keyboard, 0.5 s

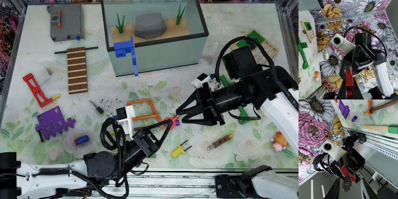R 81 594 174, -88 43 -23, 48 78 -40, 34. L 39 604 152, 77 -17 62, -4 -97 -22, 8. Camera 844, -1 94 34, 100 2 0

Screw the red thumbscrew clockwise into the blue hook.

R> d12 r6 w4 L> x8
